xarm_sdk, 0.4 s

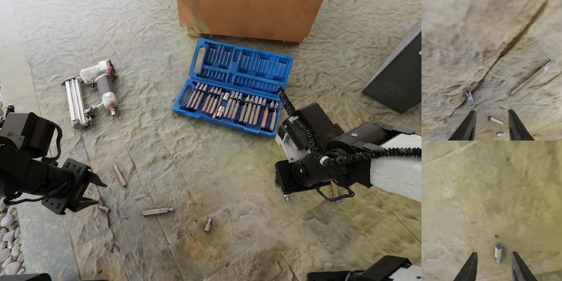R 226 -192 48, 16 10 -98, 17 -98 -7, 37. L 210 257 49, 8 -33 -94, 90 -39 21, 36. Camera 54 -5 549, 50 -2 -87, -3 -100 0
right.set_servo_cartesian([226.2, -192.3, 47.9, -175.7, -10.1, 9.2])
right.set_gripper_position(337)
left.set_servo_cartesian([210.1, 256.9, 48.9, 167.5, 15.2, 63.0])
left.set_gripper_position(327)

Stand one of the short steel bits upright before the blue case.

right.set_servo_cartesian([217.8, -197.0, 44.8, -177.3, -8.3, 8.8])
right.set_gripper_position(330)
left.set_servo_cartesian([202.7, 255.0, 47.9, 169.2, 16.5, 64.0])
left.set_gripper_position(324)
